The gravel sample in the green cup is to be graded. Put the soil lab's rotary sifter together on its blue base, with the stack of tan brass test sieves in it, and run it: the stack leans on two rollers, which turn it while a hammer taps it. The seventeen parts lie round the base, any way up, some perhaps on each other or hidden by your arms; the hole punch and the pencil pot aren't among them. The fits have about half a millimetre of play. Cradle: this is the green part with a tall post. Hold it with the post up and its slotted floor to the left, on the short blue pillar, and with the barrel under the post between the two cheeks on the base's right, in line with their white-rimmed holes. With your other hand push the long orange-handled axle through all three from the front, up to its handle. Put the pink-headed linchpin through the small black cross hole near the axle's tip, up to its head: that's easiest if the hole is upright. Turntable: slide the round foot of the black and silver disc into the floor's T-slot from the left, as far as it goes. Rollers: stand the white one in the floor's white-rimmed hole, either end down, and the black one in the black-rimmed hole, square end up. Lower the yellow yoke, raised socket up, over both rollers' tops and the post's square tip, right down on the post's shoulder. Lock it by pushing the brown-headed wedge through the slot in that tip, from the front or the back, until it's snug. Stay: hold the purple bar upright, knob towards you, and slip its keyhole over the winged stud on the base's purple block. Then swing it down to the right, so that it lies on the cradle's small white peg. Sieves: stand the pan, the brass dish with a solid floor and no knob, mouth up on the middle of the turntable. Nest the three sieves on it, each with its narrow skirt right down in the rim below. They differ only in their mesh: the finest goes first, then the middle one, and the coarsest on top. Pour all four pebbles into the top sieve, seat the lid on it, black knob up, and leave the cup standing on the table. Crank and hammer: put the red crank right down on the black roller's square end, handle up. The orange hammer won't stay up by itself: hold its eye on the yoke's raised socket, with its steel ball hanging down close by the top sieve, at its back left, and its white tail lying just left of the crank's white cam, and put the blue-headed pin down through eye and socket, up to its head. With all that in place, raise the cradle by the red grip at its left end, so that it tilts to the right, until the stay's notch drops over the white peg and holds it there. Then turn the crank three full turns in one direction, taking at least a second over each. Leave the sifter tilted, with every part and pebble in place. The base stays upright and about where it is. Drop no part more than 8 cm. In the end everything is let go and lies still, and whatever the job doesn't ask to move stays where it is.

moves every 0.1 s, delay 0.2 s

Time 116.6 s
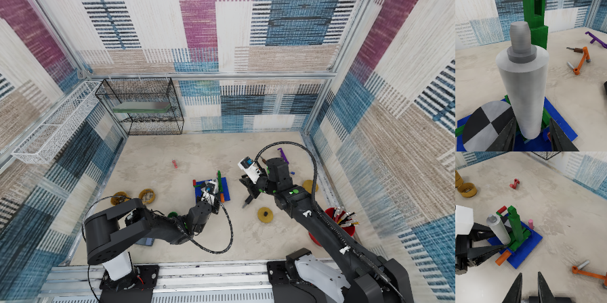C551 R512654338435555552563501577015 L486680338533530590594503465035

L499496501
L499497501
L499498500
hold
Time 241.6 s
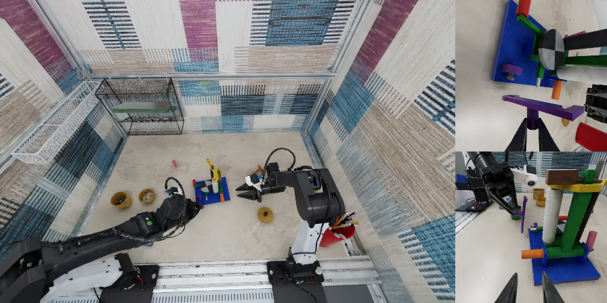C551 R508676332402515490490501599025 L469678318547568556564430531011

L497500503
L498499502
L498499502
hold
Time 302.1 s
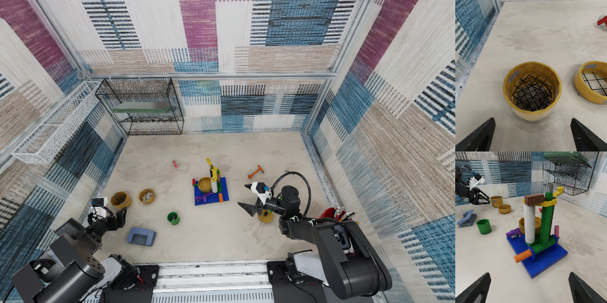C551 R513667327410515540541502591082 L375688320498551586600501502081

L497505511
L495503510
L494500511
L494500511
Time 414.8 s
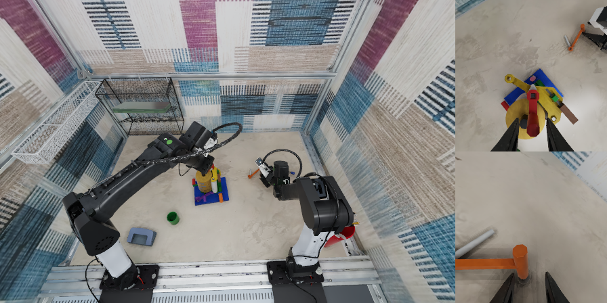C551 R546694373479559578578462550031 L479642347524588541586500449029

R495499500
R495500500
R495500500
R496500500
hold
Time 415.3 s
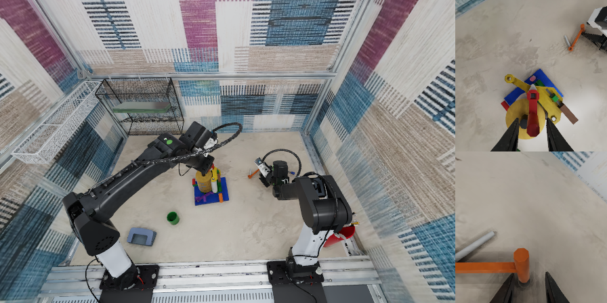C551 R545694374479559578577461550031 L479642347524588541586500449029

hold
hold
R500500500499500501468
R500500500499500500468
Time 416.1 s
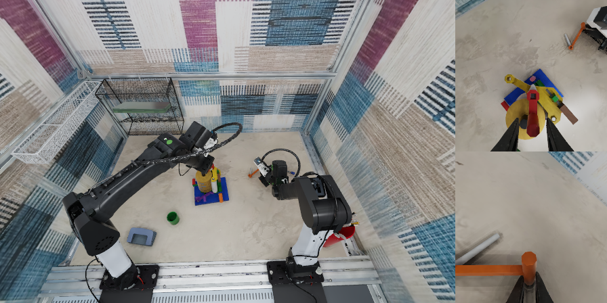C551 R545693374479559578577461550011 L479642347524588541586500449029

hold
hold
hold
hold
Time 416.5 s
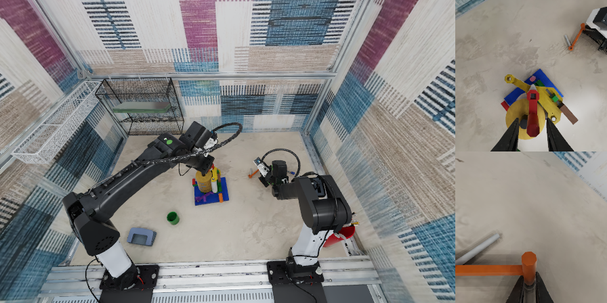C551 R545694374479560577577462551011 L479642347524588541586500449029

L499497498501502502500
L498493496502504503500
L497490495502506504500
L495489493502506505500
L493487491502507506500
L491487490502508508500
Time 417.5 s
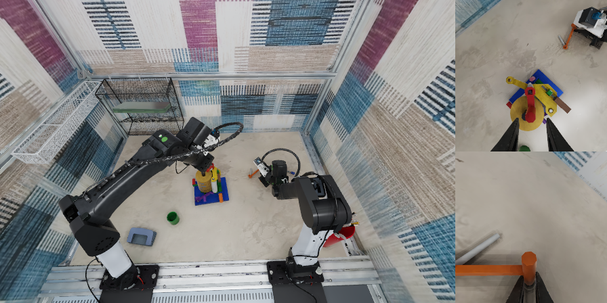C551 R545694374479560577577462551011 L479634345526586543577508437029

R498483498501498500490 L487468481510521515500
R496466497501497500490 L486473481511522516500
R489455493505493500490 L486483482509520516500
R482449493510489500490 L487488484508518515500
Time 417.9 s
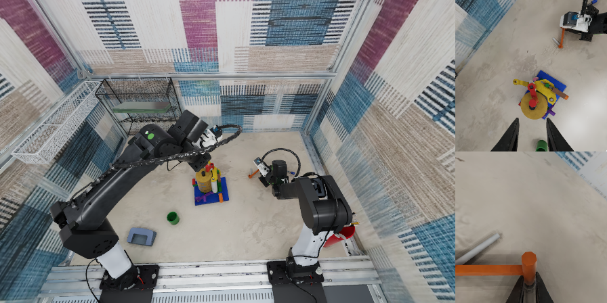C551 R545692372479562576577463552011 L478622340528583548562522425029

R477456489511486500490 L489490487508516513500
R474465484510485499490 L489492488508516512500
R473469480510484498490 L490493488508516512500
R474472479510484498490 L490497488507515512500
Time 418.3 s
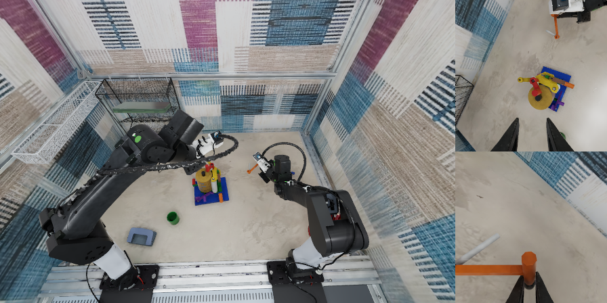C551 R540676372472553580574458553011 L477618337528582550547533418029

R474471480511484498490 L492502488507515512500
R474469480512484499490 L493505488507515513500
R474471480512484499490 L494505490507515512500
R474470480513484499490 L495503491508515511500
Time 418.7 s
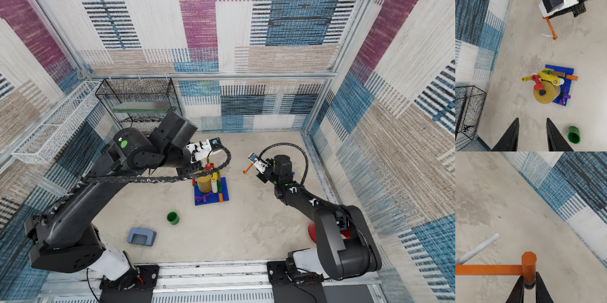C551 R532666367461545580565452559011 L475615333529580552531543415029

R473470480513483498490 L494504492508515511500
R475472481513484498490 L495504492508515510500
R474471480513484498490 L495505492508515510500
R473469480514483499490 L496506491509516510500
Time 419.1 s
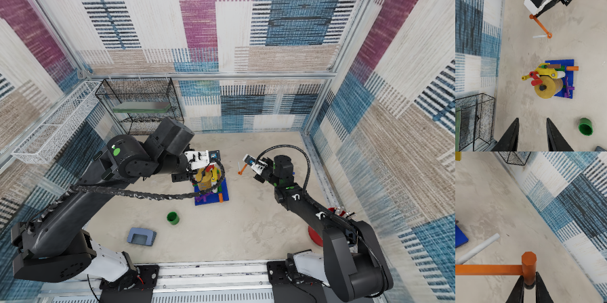C551 R524655361449535578556444561011 L474615329530579553513551415029

R475472481513484499490 L497507492508515510500
R474470481515484499490 L497507491508515510500
R473466481516484499490 L497508491509516511500
R475467484516485499490 L497509492508514510500
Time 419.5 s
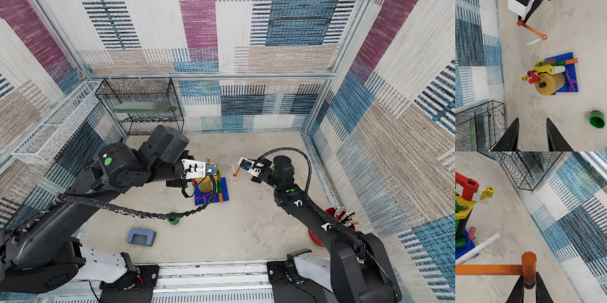C551 R516647356438528573546438563011 L472616325533578554496558419029

R474463483518484500490 L496509491508515510500
R472459483520483501490 L496509491509516511500
R476462485519485501490 L496509492508514510500
R474460483521484501490 L496509491508516511500
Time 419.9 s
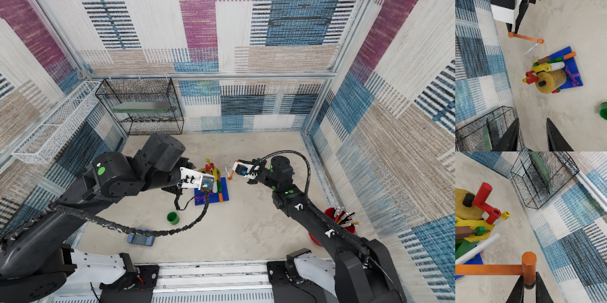C551 R509641350427522565536431563011 L471617321535576554479563425029

R472459481522483501490 L496509490509517511500
R476465484519486502490 L497510492507514510500
R474466482521484502490 L496509490508515510500
R473468481522483502490 L496508490508517511500
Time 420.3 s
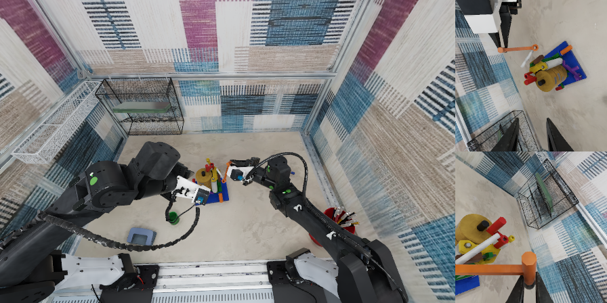C551 R499633344416513553525423558011 L470619317537575555460566437029

R467470477524480502490 L495509487509520513500
R464474476525479502490 L495507485510522514500
R464483477524479502490 L496506485510521514500
R465488477524480502490 L496505485510520513500
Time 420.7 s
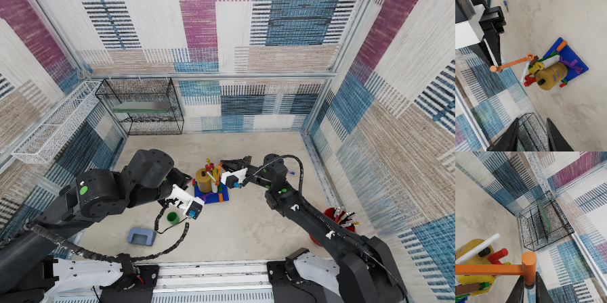C551 R490627337408505538516414549011 L468618313540573555444567452029

R468493479523481502490 L497506490506514510500
R472495481521483502490 L497509495503508508500
R477495484520486503490 L498510499501504506500
R486493490516491503490 L499511499499502505500
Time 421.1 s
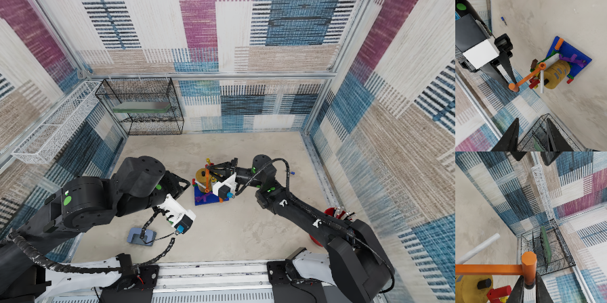C551 R479627330402501519507408538011 L467617310544571554433566468029

R489495492514493503490 L499511499499501504500
R490496494512494503490 L499511499498500504500
R488498495511494502490 L499511499498500503500
R489500496509494502490 L499507500
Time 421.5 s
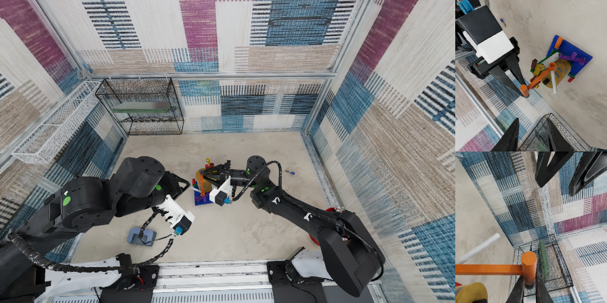C551 R475628327401499511505405530011 L467617310544572554431565469029

R491499496509495502490 L499505500
R491499497509495502490 L500502500
R491499496508495502490
R491499497508496502490
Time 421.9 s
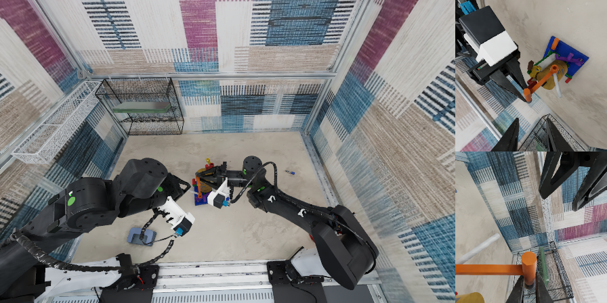C551 R472629325400498504503403526011 L467619309543573553430564469029

R494498498507497502490
R496497500506498502490
R498496502505499502490
R498497502505500502490
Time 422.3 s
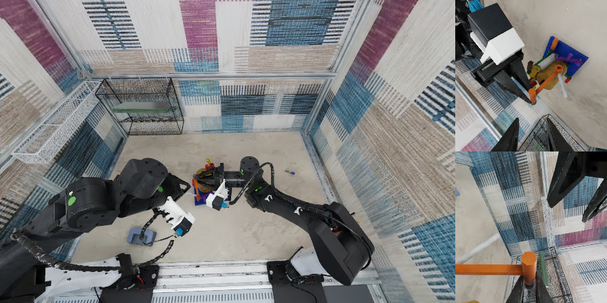C551 R471630324400498501502403523011 L467620309542573553429563469029

R498498502504500502490
R498498502504500502490
R498498502503500502490
R499498501
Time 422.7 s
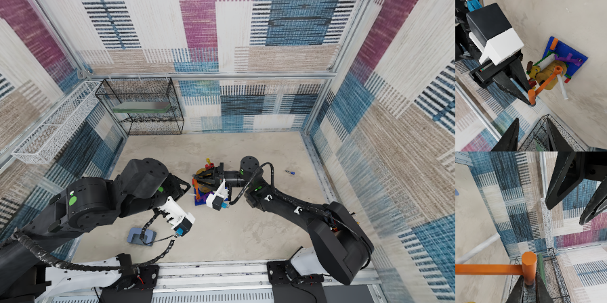C551 R470630324400497500503402521011 L467620309542574553429563469029

R499498501
hold
hold
hold
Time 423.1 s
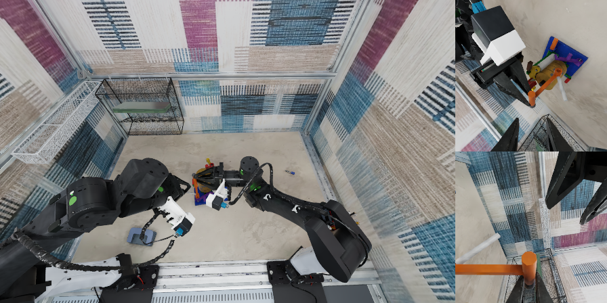C551 R470629324400496500504402519011 L467620309542574553429563468029

hold
L504504505
L508509510501499500500
L511513513
L512513515
L511507514
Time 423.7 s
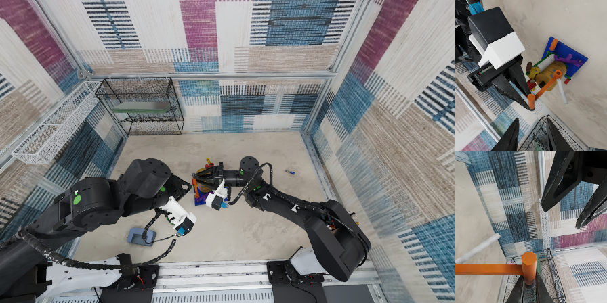C551 R470629324400496500504402519011 L468622310541574553429562468029

L510504512
L508503510
L507504508
L506505508501501500500
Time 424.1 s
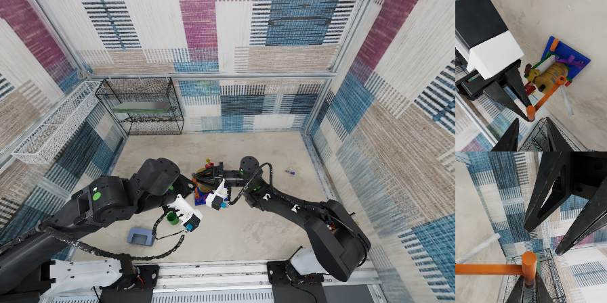C551 R470629324400496500504402519011 L471626313540574553429562466029

L506505507
L506506507
L505504505
L504502504
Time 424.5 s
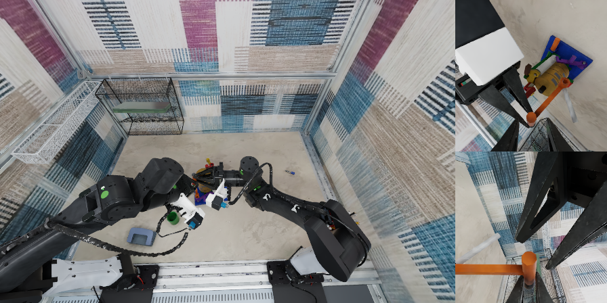C551 R470629324400496500504402519011 L472627315539575553429562466029

L504500503
L503500502
L503500502
L503500502
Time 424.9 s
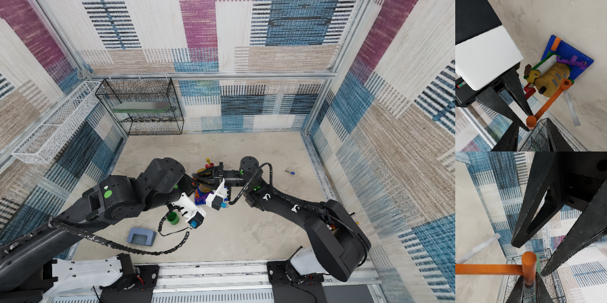C551 R470629324400496500504402519011 L472628316539575554429562466029

L502500501
hold
hold
hold
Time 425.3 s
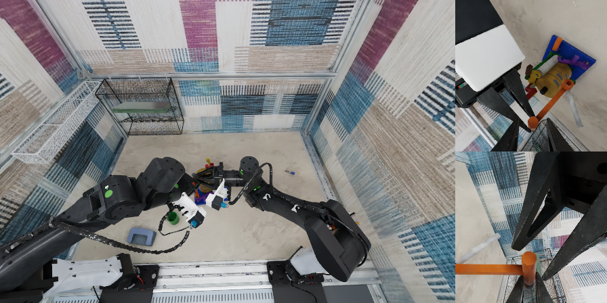C551 R470629324400496500504402519011 L472628316540574554429562467029

hold
L500500500500500500471
L500500500500500500471
L500500500500499500489
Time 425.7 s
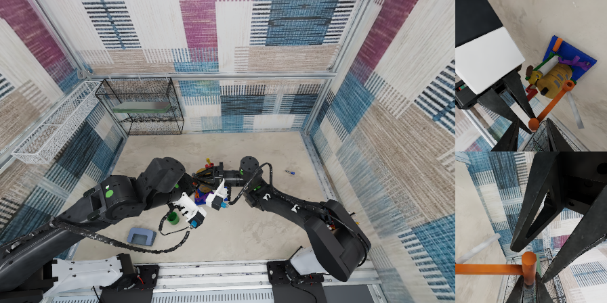C551 R470629324400496500504402519011 L473628316541574553429562468020

L500499500500500500490
L500499500500500500490
L500499500500500500490
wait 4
R500500499500500500514
R500500500500500500512
R500500500500500500510
hold
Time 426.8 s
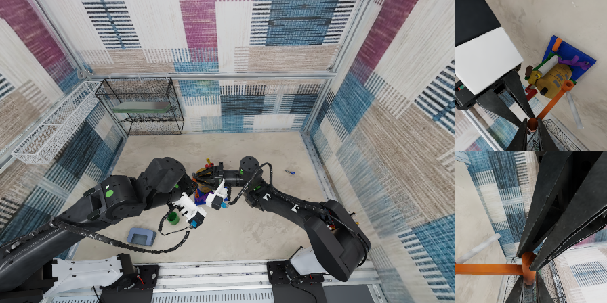C551 R470629324400496500504402519016 L473628316540574553429562468011

hold
hold
hold
hold
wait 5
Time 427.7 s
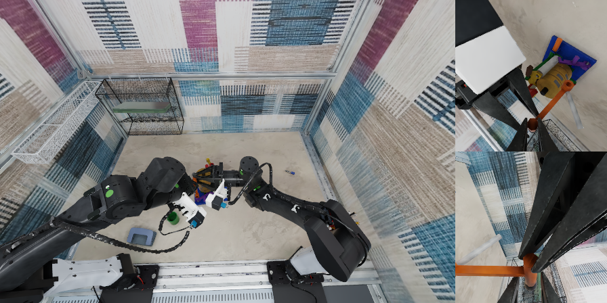C551 R470629324400496500504402519022 L473628316541574553429562468010

R516500499499499500500
R531501498498498500500
R533501496497498500500
R536501499492499500500
R535500502486500500500
R533503507480501499500
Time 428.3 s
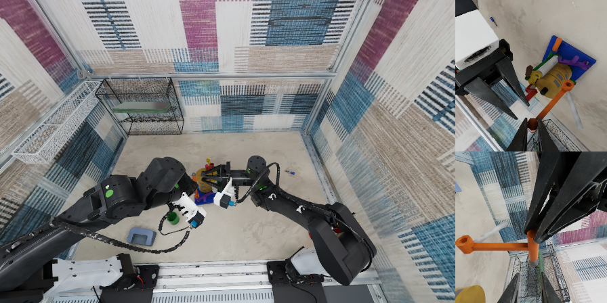C551 R478630326400497501503403523022 L473628316540574553429562468010

R531504511475502499500
R526505511472501499500
R525507511470501499500
R525508513469501499500 L500499504499494494490
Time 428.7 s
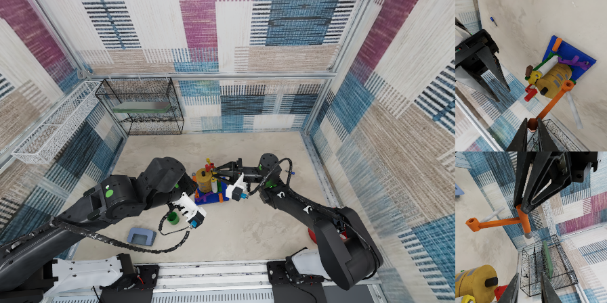C551 R487630330400497505504408539022 L473628316540574553429562468010

R524509514468501498500 L500497508497489488490
R523509515468501498500 L499496512495484483490
R523509517468502498500 L498496514495482480490
R523509517467502498500 L498497513494481479490
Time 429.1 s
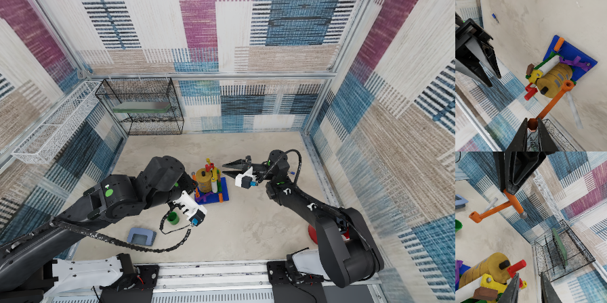C551 R496632337400500509506424565022 L472627318541573555436566461010

R523511517467502498500 L498496513494481479490
R523511516467502499500 L498494514494480479490
R523512516466502499500 L498493514494480478490
R523511516467502499500 L498492514494480478490
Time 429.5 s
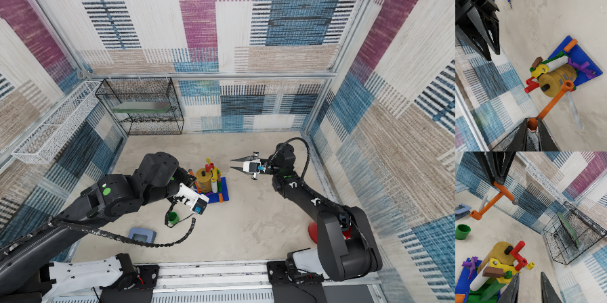C551 R503633343401504513508442581022 L471626322543569558453572449010

R523509516468502499500 L497491514494480478490
R523509515469502499500 L497489515494480478490
R523510513468502500500 L497489515495480478490
R523510513469502500500 L498488515495480478490
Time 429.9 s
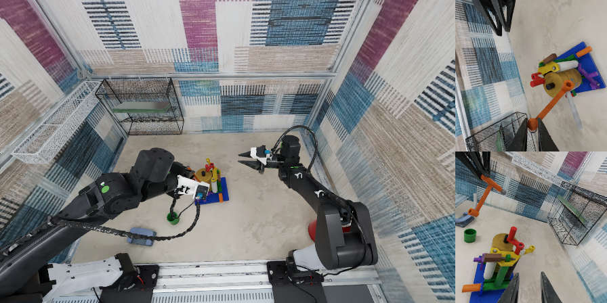C551 R510635350402509516512467594022 L469624326543565563478575438010

R524510513470502500500 L498486515495480477490
R516508506479500501500 L497486517495479477490
R508507497486499501500 L496485518496478477490
R502507489491497502500 L497484519497478478490
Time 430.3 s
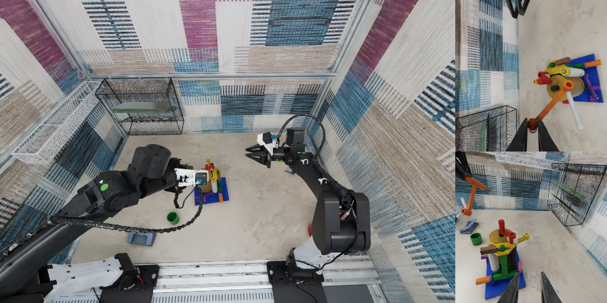C551 R518636358403515518517492598022 L468622329543561567504572431010

R500503491495497502500 L497484520497478478490
R500500494498497502500 L496485521497478478490
R500499495499498502500 L495487521497478478490
R500498497 L495489521497477477490
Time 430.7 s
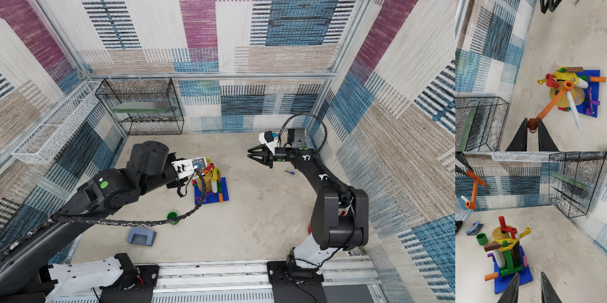C551 R519638357403517517517502598022 L467619334540557571533564430010

R500499498 L496491521497477477490
L496493522497477477490
L495495522498477477490
L495498522498477478490
